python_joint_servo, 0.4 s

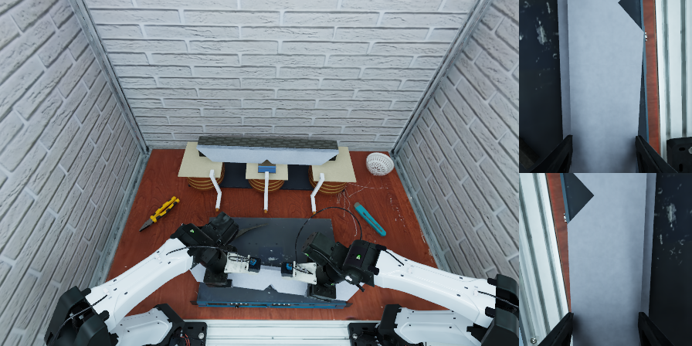R joints 59 69 49 -53 -7 -25, 112 -84 110, 5 31 -95, 99 -11 2, 59. L joints -39 68 48 -60 14 56, 138 138 111, -2 -31 -95, -99 11 -2, 59. Camera -118 64 890, 63 -1 -78, 0 -100 1
right.servo_j([1.024, 1.205, 0.850, -0.920, -0.114, -0.429])
right.gripper.move(0.059)
left.servo_j([-0.676, 1.180, 0.843, -1.053, 0.253, 0.985])
left.gripper.move(0.059)

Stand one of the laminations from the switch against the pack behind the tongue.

right.servo_j([0.990, 1.227, 0.909, -0.923, -0.055, -0.502])
right.gripper.move(0.042)
left.servo_j([-0.643, 1.154, 0.871, -1.032, 0.206, 1.007])
left.gripper.move(0.042)
